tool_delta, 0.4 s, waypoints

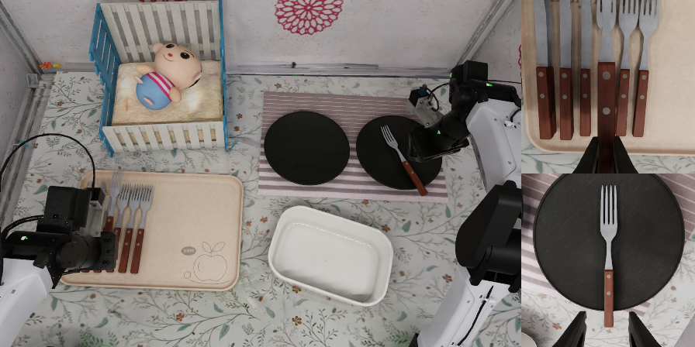R 372 753 441, -6 98 17, 95 0 31, 41. L -289 782 222, 1 96 29, 100 -1 0, 14. Camera 858, 2 89 45, 100 -3 0

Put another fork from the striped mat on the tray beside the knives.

R488502545500498500501 L487497535501499500486
